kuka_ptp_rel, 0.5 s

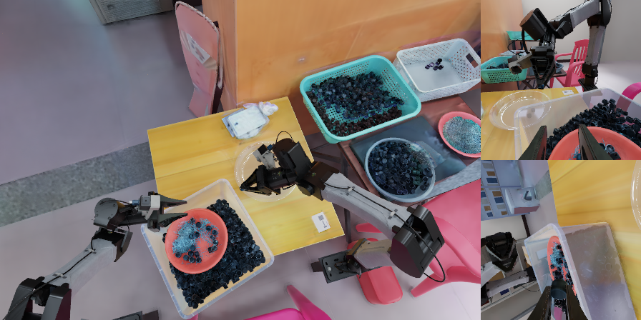R joints 30 87 61 -20 -40 60, 290 -111 152, 15 82 -55, -15 -54 -83, 15. L joints -28 99 45 57 71 -3, 265 80 188, -15 -99 1, -99 15 3, 32. Camera 51 -28 966, 37 -10 -92, -26 -96 0

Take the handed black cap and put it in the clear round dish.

R: PTP_REL {A1 -2.77, A2 10.52, A3 11.04, A4 -17.55, A5 11.92, A6 -12.00}
R: GRIP(9.6)
L: PTP_REL {A1 1.85, A2 0.08, A3 -0.68, A4 2.37, A5 2.16, A6 -1.39}
L: GRIP(32.6)
